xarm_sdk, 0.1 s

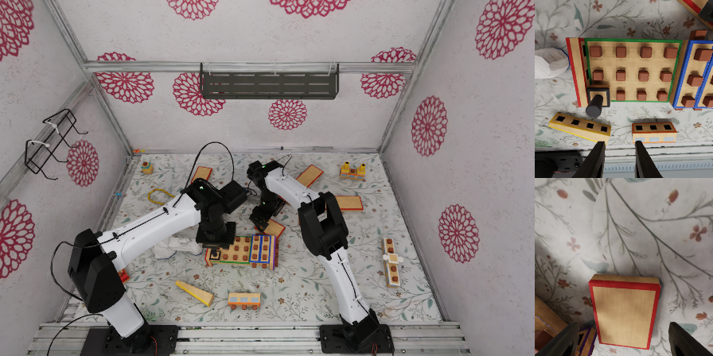R 364 -53 42, -11 6 -99, 83 -55 -12, 82. L 221 82 147, 1 -1 -100, -6 -100 1, 28. Camera -130 -65 890, 63 1 -77, 0 -100 -1
right.set_servo_cartesian([363.9, -53.1, 42.3, -173.0, 0.5, 56.4])
right.set_gripper_position(759)
left.set_servo_cartesian([220.5, 81.6, 147.4, 179.6, -0.5, -3.4])
left.set_gripper_position(257)

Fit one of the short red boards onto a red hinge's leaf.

right.set_servo_cartesian([364.3, -50.4, 32.8, -173.2, -0.3, 56.4])
right.set_gripper_position(766)
left.set_servo_cartesian([220.7, 81.4, 147.7, 179.7, -0.5, -3.5])
left.set_gripper_position(254)
